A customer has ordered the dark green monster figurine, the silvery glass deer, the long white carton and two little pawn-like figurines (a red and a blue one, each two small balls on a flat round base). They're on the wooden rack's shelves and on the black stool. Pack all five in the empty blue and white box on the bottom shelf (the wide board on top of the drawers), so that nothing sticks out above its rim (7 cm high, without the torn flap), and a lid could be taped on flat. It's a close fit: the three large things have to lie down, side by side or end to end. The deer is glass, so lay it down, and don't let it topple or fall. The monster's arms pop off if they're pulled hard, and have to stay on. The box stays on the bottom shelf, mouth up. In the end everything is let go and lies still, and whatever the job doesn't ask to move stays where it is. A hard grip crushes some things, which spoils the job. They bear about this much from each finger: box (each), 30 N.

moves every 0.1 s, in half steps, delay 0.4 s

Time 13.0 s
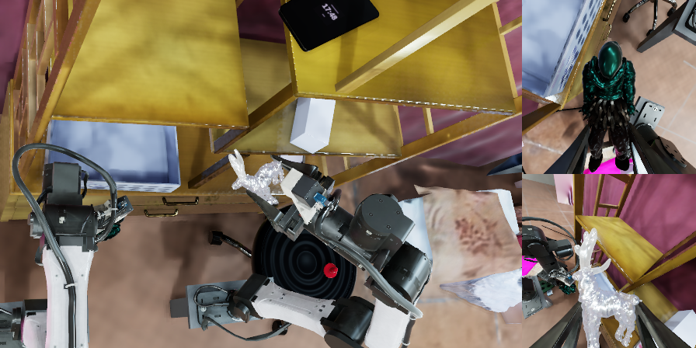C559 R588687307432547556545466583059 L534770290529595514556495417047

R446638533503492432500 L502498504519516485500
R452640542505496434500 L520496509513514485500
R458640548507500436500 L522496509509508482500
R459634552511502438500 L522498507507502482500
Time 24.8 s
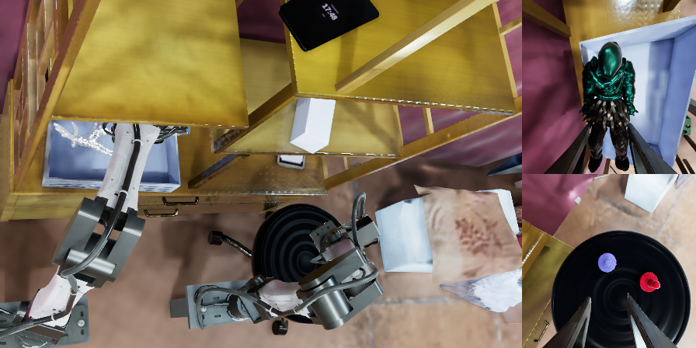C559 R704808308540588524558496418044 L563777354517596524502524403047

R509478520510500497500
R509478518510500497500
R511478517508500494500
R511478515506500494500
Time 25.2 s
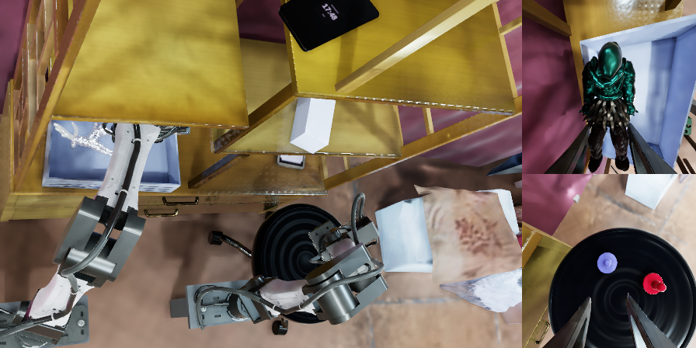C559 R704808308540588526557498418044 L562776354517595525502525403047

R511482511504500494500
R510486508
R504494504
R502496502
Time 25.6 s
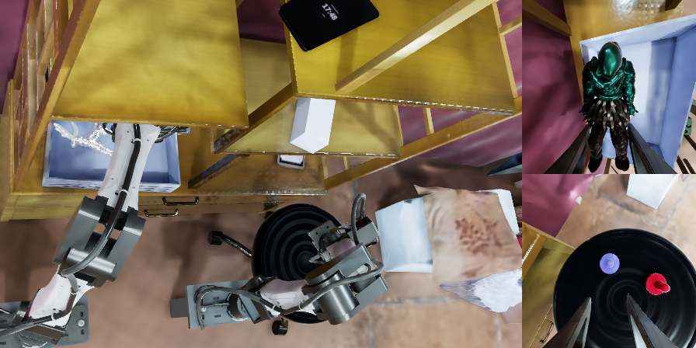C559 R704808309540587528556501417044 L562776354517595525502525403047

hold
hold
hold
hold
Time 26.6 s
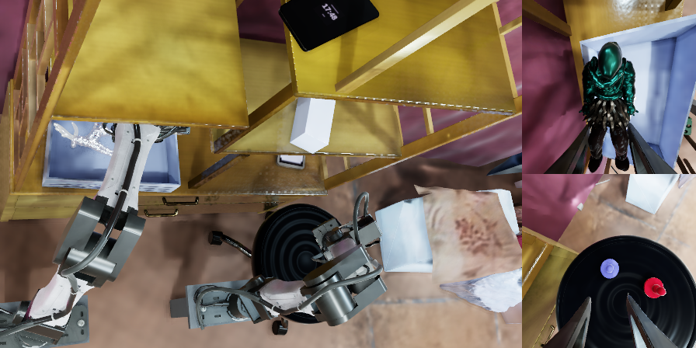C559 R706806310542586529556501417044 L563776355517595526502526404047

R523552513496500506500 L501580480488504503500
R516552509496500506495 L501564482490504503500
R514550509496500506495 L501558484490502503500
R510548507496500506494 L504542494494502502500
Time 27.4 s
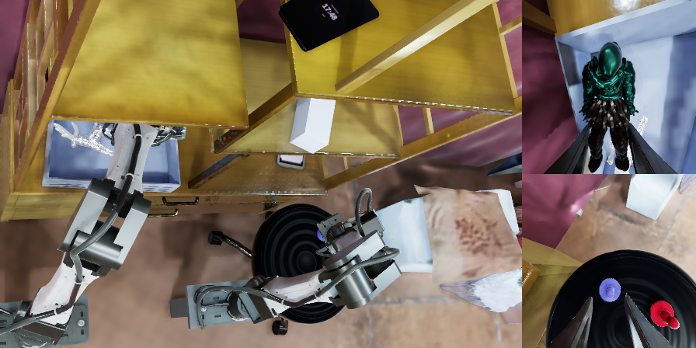C559 R714812316544585530556501417038 L566792358517595526500526404047

R492520496496500504500 L498510498
R492520496496498504500 L498510496
R494516494 L498510496
R494512496 L498510496
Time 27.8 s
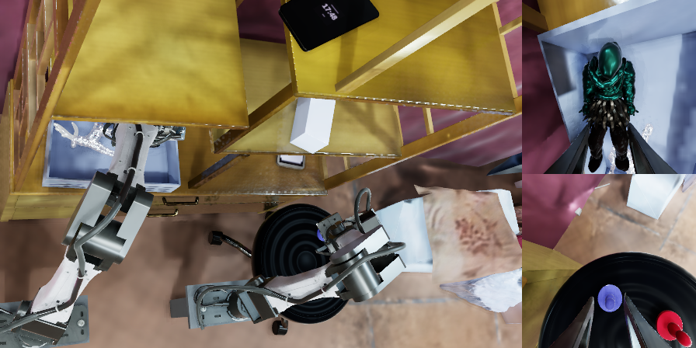C559 R715815317543585530556501417037 L567796359517595525500525403047

R496506498 L498508496
R496504498 L498506496
L498506496
L498504496
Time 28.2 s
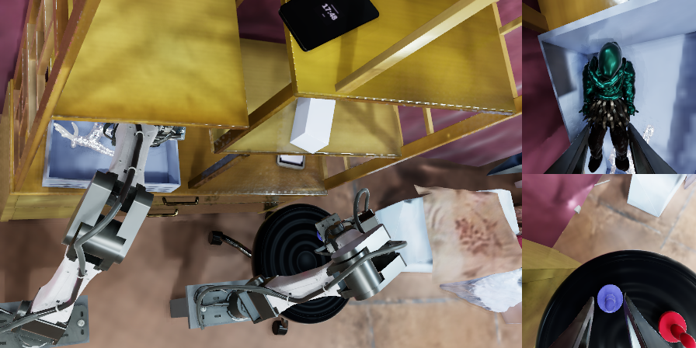C559 R715816317542586529556501417037 L567796359517595525500525403047

R498502498 L498504496
R498502498 L498504496
L498504496
L498504496
L498504496
L498504496
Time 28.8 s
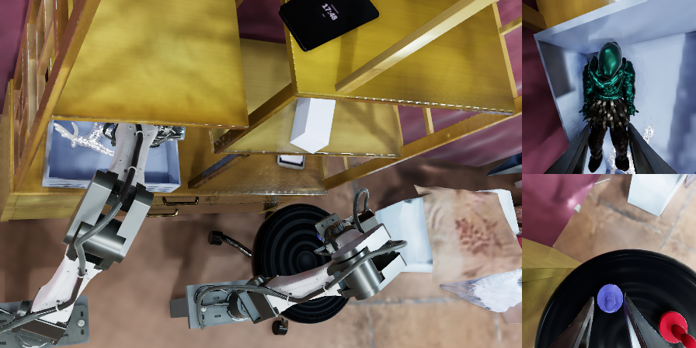C559 R715817317542586529556501417037 L567796359517595524500525403047

L498504496
L498504498
L498504496
L498504498
L498504496
L498504496
L498504498
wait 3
R498504500500502502495 L498504500
R498504500500502502495 L498506500
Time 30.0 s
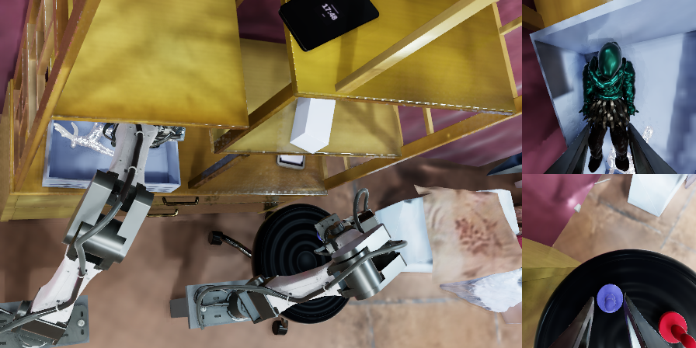C559 R715817317542586529556500417037 L567797358517596524500525403047

R498504498500502500490 L498508500
R500500500500500500490 L498508498
R500500500500500500490 L498508498500500500514
R500500500500500500490 L498508498500500500511
R500500500500502500490 L498506498498500500506
R500500500500502500492 L498504498
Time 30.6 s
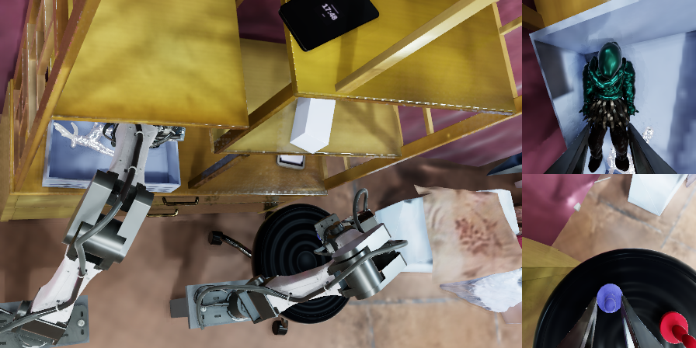C559 R715817316542586529556500417027 L567797358517595524500525403047

R500500498500500500494
R500502498500500500494
R498502500500500500495
R498500500500500500505
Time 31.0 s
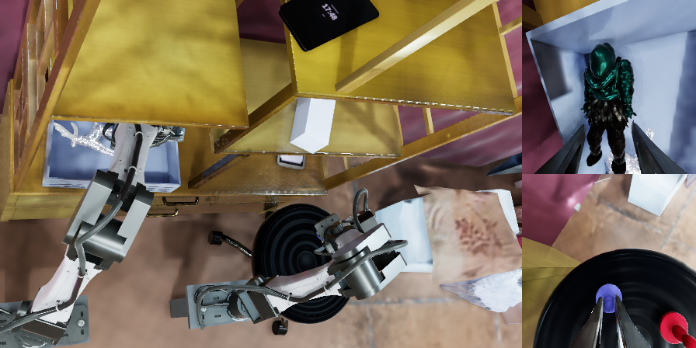C559 R715817316542586529556500417014 L567797358517595525500525403058

hold
hold
R500478500 L504476506504500498500
R500454500502500500500 L505450514508500496500
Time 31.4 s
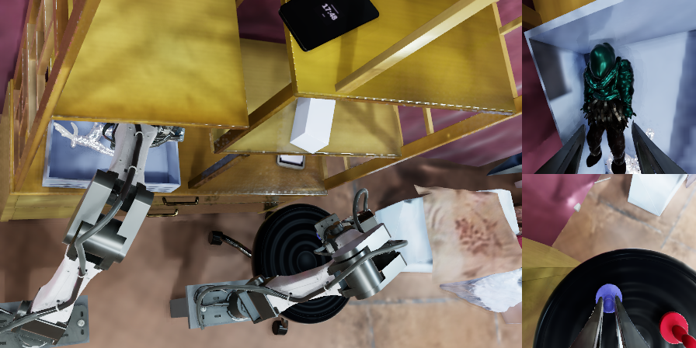C559 R715817316542586529556500417014 L567798358517595525500525403058

R502434502 L505432512508500496500
R513418511506500492500 L507416512510500497500
R525408517508500490500 L507394512514500495500
R529408520509500488500 L505374512516500495500
R529426520509500488500 L487374483514500495500
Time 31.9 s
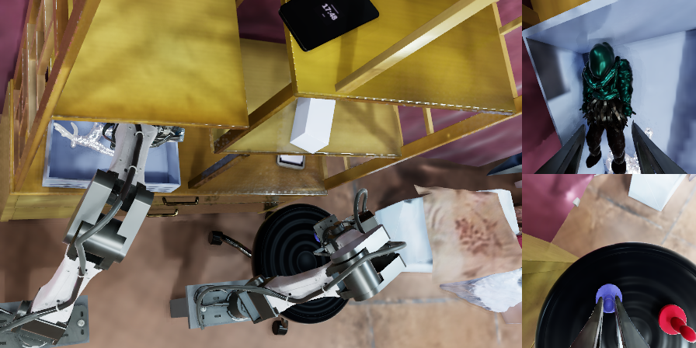C559 R711816314538589526556500417014 L566797357516596522499522403058

R525444517507500488500 L472384457510500495500
R521460515506500492500 L454400418508502492500
R519462513506500492500 L437420391506502492500
R521462515507500490500 L428430378506500492507
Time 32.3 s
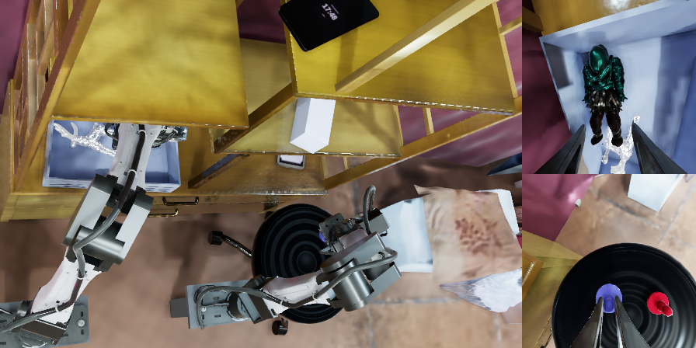C559 R712807315539588527556500417014 L566788355516597520499520402058

R521462515507500490500 L430428378510502491507
R519466513506500492500 L434426380516500491507
R512480509 L434428382521498489500
R504492502 L436432381525494489505
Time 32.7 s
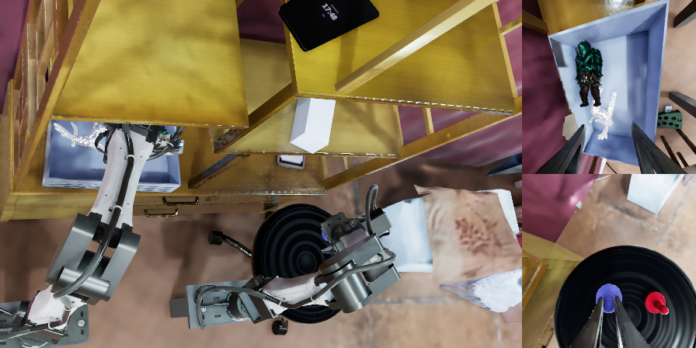C559 R712807315539588527556500417014 L557777338517597519499519402061

L434438380526492491500
L430460384515484487508
L423480392503478482506
L432504416489474473506
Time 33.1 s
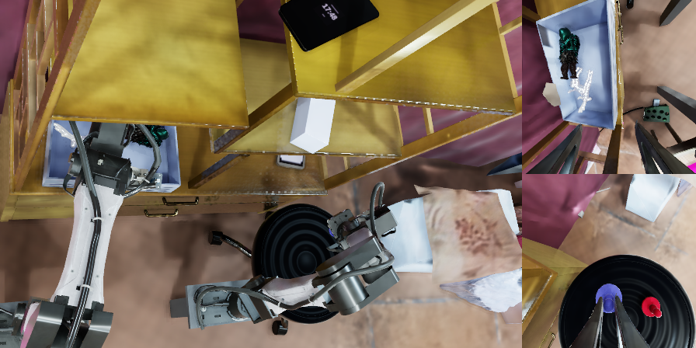C559 R715803317542586529556500417014 L544766317520595526503526403069

L445514437484474465500
L458516454488476457500
L466514464494474454500
L475506475504476458500
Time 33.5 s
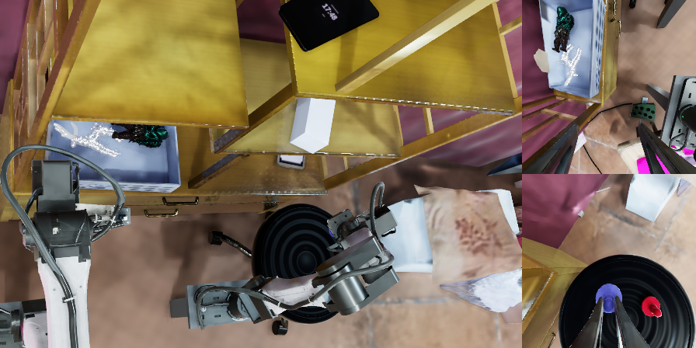C559 R715803316542586529556500417014 L531762299521593529520525405077

L479500479508476462500
L485498485512478469500
L486498491511480475500
L496496498513490485500
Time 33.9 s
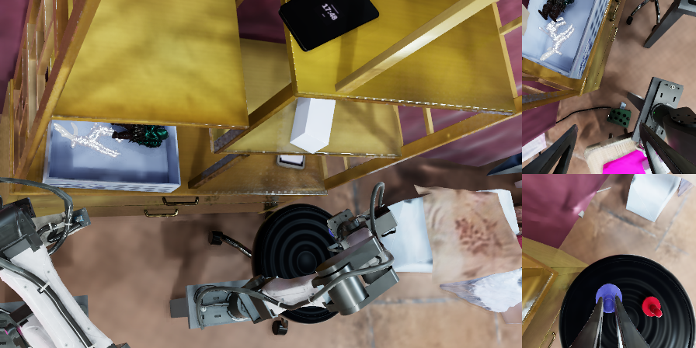C559 R715802317541586529557501418014 L521766288538590524547503412079

L502494502510496493500
L506494504508500496500
L506496504506498498500
L504496502506498498500
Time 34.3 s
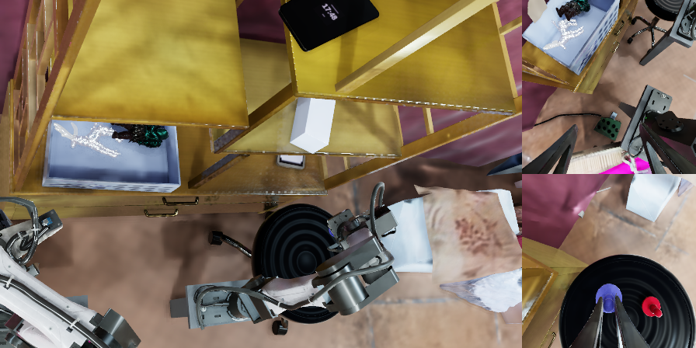C559 R715802317541586529557501418014 L517767285548583530558496418079

L504496502
L504496502
L504496500
hold
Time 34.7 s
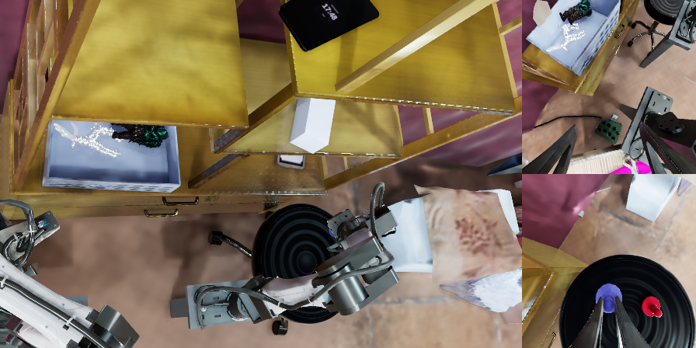C559 R715802317541586529557501418014 L518766286548582531557498418079

hold
hold
hold
hold
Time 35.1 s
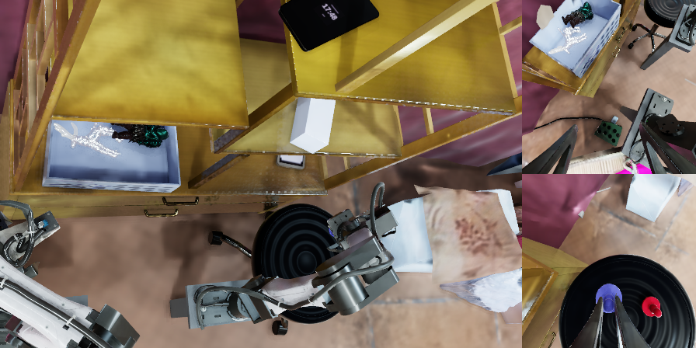C559 R715802317542586529557501418014 L518766286549581533558499418079

R460500498492492504500
R420500494484484509500
R386482498480470507500
R360476505476458505500
R352470500476448499500
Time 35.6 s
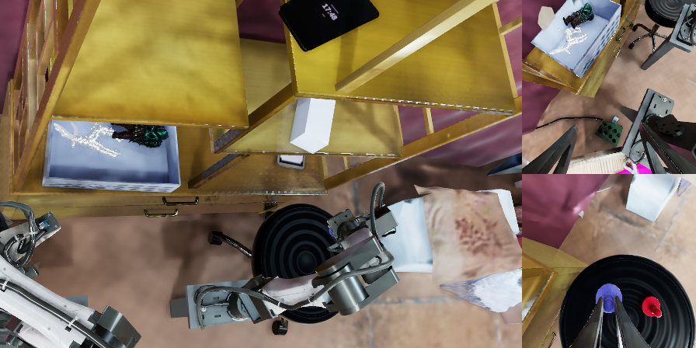C559 R714802316540587529557501418014 L518766286549581534558499418079

R354466497476444495500
R356466489480440493500
R360468487482438491500
R370462489491436490500
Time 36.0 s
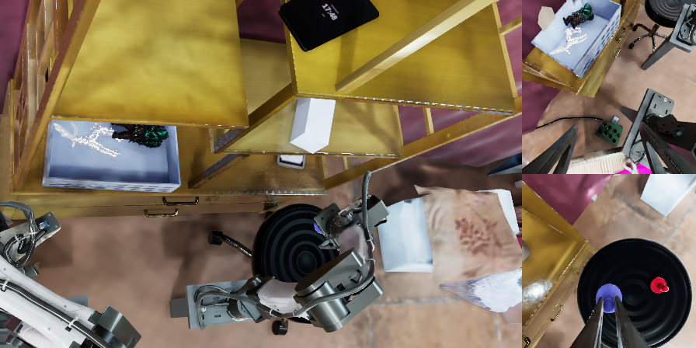C559 R693794318530591529572498431014 L518766286549581534558499418079

R380454494497434488500
R388454490501436488500
R392454490503434490500
R398456489505436490500
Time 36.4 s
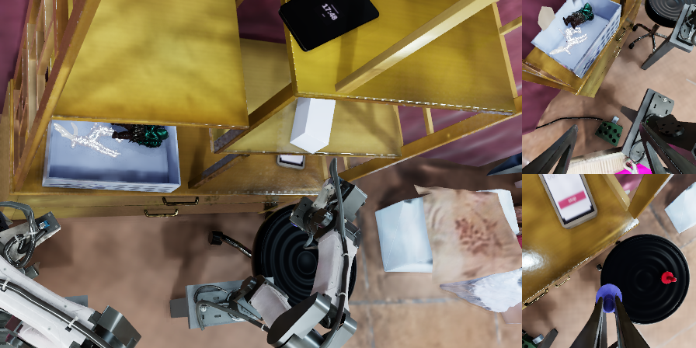C559 R668784318522592534592493461014 L518766286549581534558499418079

R401460487506434492500
R403464485506434496500
R403466485504434498500
R401474485500434498500
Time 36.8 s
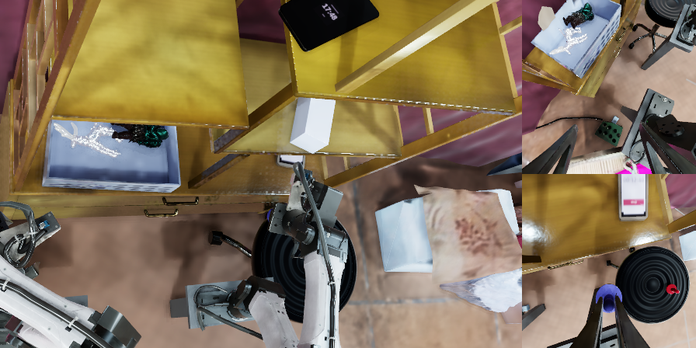C559 R648775315510590542599490496014 L518766286549581534558499418079

R399482485496432498500
R397486485494432498500
R395490487492432496500
R382494490488432495500
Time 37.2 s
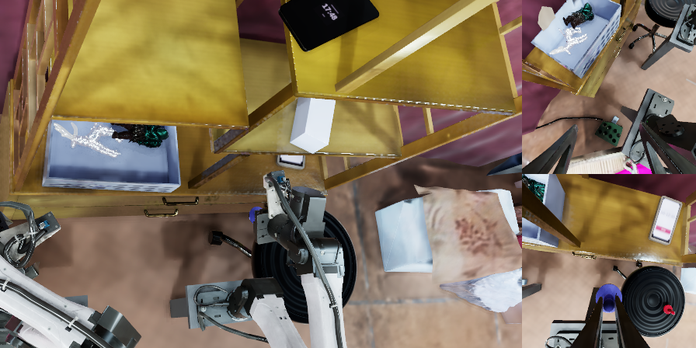C559 R632768313495588548594488532014 L518766286549581534558499418079

R374496496488432493500
R357504507486440493500
R343510516486448493500
R338518530488462495500
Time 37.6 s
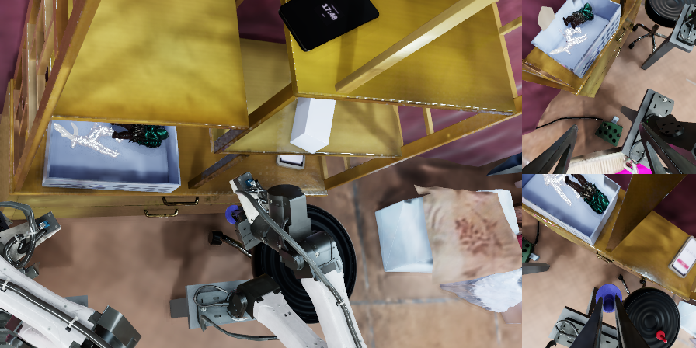C559 R615764311479588542576488564014 L518766286549581534558499418079

R342524538488476497500
R347526550492490500500
R349530556492500504500
R353534563494506506500
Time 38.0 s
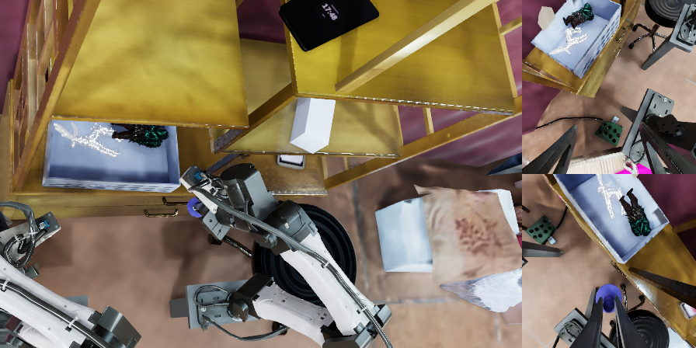C559 R591765314472592527552491585014 L518766286549581534558499418079

R354538567496512508500
R354542569497514512500
R356544571499518514500
R370546565499518514500
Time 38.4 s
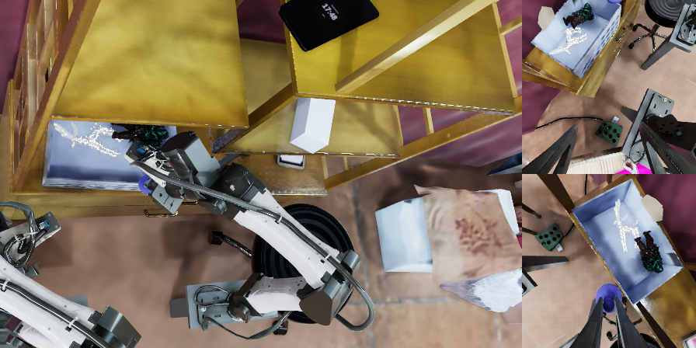C559 R566767325469592524549494587014 L518766286549581534558499418079

R383548558499518514500
R420566536499512510500
R453584518500508504500
R482576499496504498500
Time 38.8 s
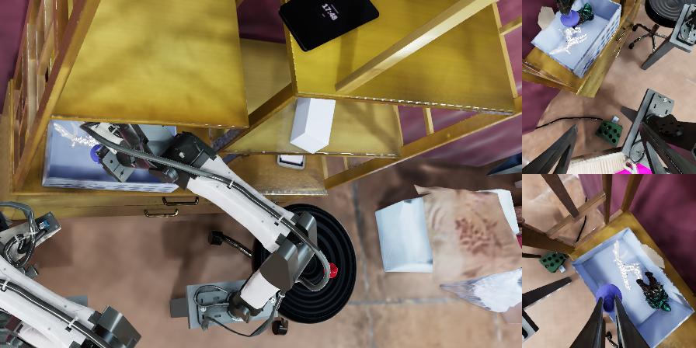C559 R543770339461588527555498583014 L518766286549581534558499418079

R499572488493502490500
R503566484493502488500
R501560484493500490500
R501558486493500490500
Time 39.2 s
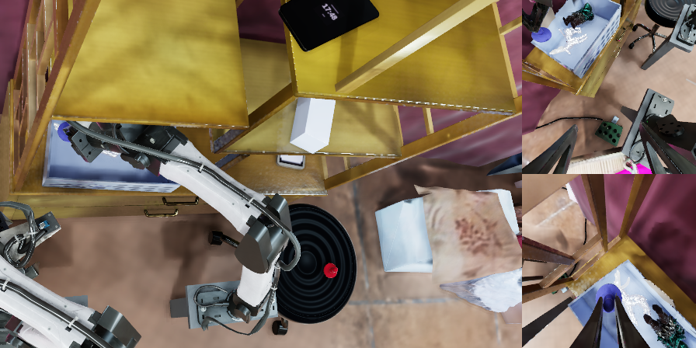C559 R532774346455583532559501581014 L518766286549581534558499418079

R501558484493500490500
R501552486495500490500
R501532490496500494500
R498510498
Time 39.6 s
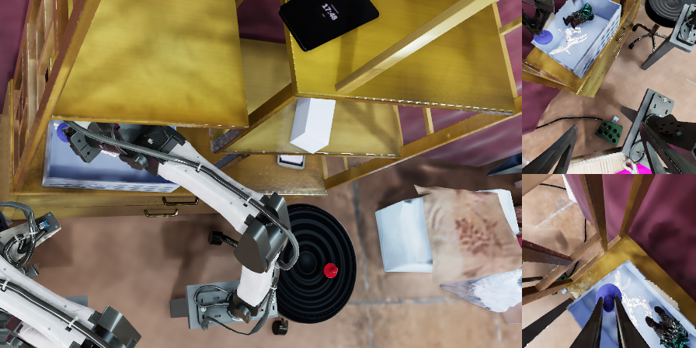C559 R532775346455584532559501580014 L518766286549581534558499418079

hold
R500498504
hold
hold
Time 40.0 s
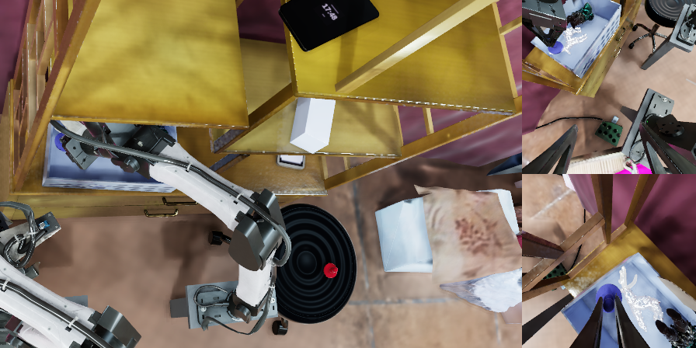C559 R533782343459587528559502581014 L518766286549581534558499418079

hold
R500512500502510500500
R500526500502520500500
R504544496498526498500
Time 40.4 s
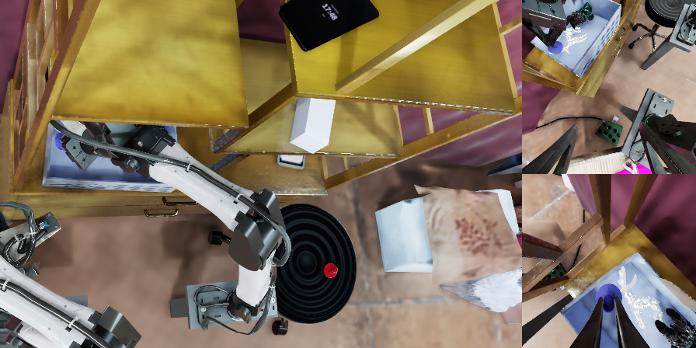C559 R533782344459587529560501580014 L518766286549581534558499418079

R506554494496530498500
R508562496496524496500
R514576495494518494500
R518590493493510490500
R522602491491506486500
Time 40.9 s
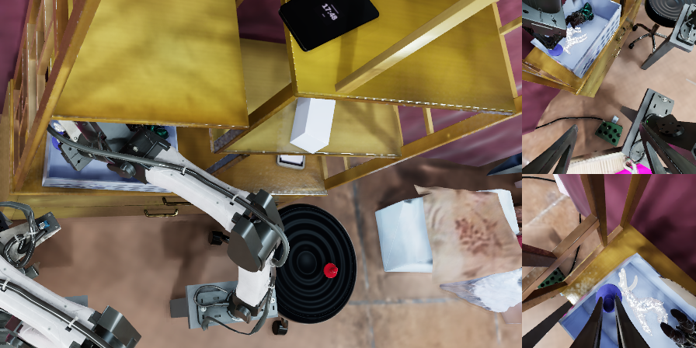C559 R531784345460584535567501574014 L518766286549581534558499418079

R524608491489502481500
R528614491487502479500
R530620492487500477500
R533626490485500477500
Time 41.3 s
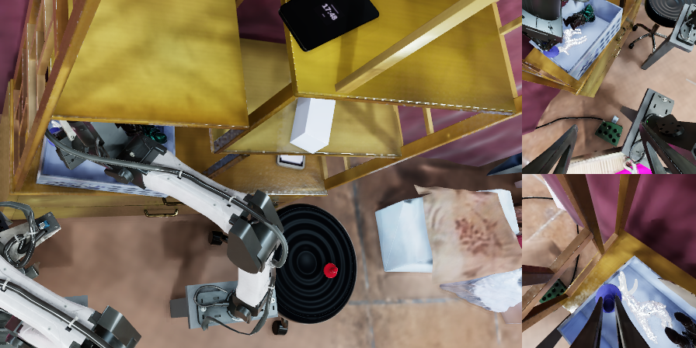C559 R529784346457580541572503569014 L518766286549581534558499418079

R535626488483500475500
R537626484483500473500
R537624482481498473500
R537624482481498473500
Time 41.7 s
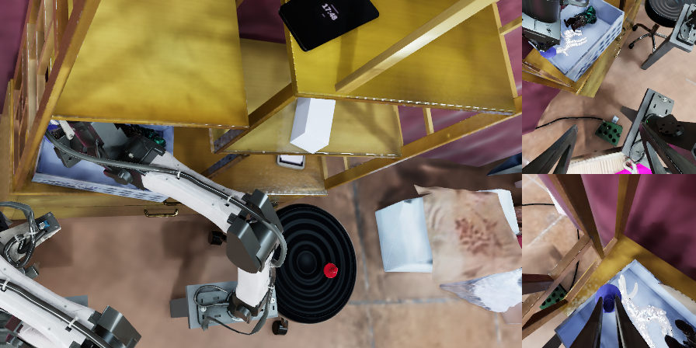C559 R528784348455578543573504569014 L518766286549581534558499418079

R537624482481498473500
R537624480481498473500
R537624480481500473500
R537624480481498473500
R520576491489500483500
R506530500496500494500
R498502504500500500500
R493476510504500504500
R493464510502498502500
R494452508500496500500
R496452506498494496500
R496460502496492494500
R511482489495490490500
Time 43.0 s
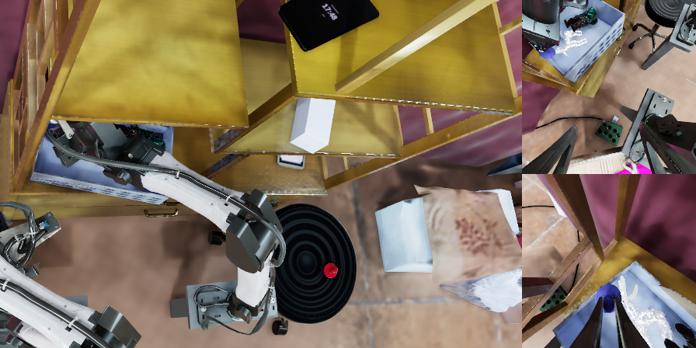C559 R528784348455578543573504569014 L518766286549581534558499418079

R521498475493488488500
R524500469493488488500
R524496467493488490500
R515490473494488496500
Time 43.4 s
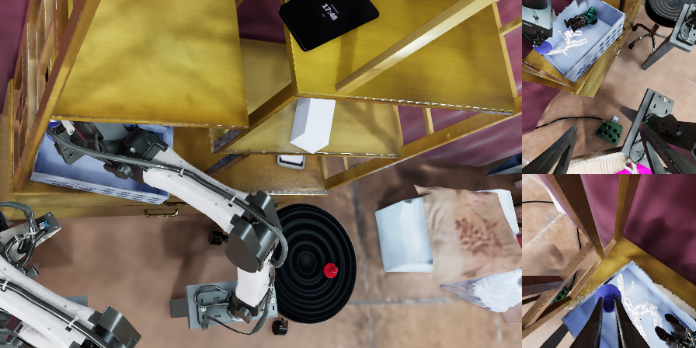C559 R529780347459582541572502569014 L518766286549581534558499418079

R507482478498490500500
R501474484500492502500
R501472486500492504500
R501470488500492504500
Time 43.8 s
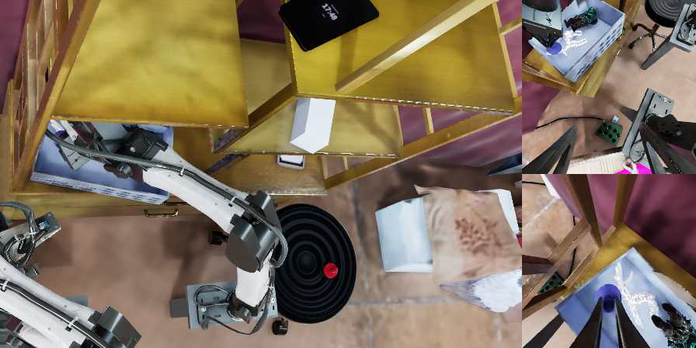C559 R533784344465587536571499571014 L518766286549581534558499418079

R501470488500492504500
R501472490500494504500
R500476494
R500488496
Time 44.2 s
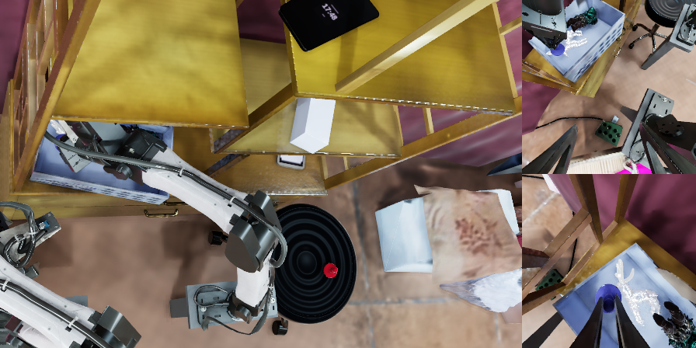C559 R533784343465587535570499572014 L518766286549581534558499418079

hold
R502504500
R500504500
R500504500
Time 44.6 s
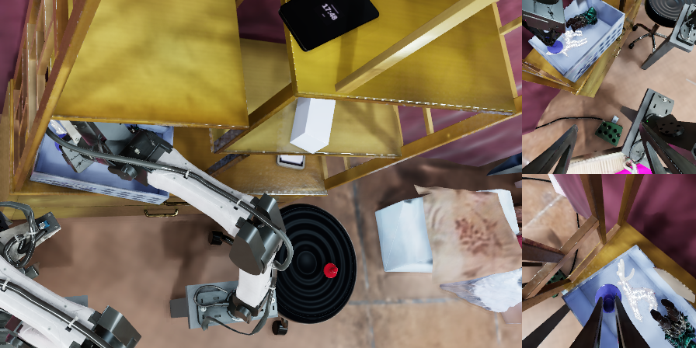C559 R533780342463586534568500573014 L518766286549581534558499418079

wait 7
R498528500
R496554500500500498500
R494568498
R494574498
R494576498496498496500
